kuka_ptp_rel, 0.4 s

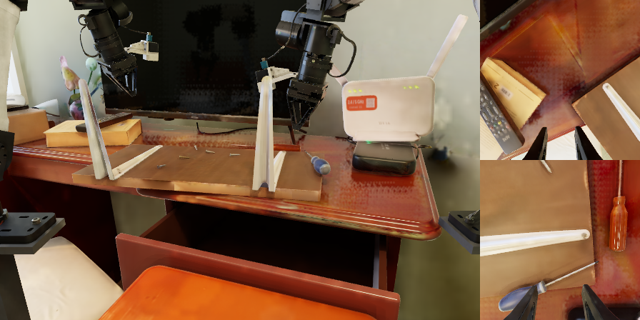R joints 43 109 89 -59 -5 -27, 286 -110 314, 8 21 -97, 94 -34 0, 46. L joints -8 113 104 -61 8 40, 449 311 370, 32 -18 -93, -75 -65 -14, 29. Camera -436 -8 464, 95 4 -31, 3 -100 -2

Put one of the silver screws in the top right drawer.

R: PTP_REL {A1 -5.51, A2 21.69, A3 26.00, A4 -4.66, A5 -1.24, A6 -6.91}
R: GRIP(45.2)
L: PTP_REL {A1 -13.09, A2 0.82, A3 -8.36, A4 0.03, A5 -0.35, A6 8.22}
L: GRIP(28.6)
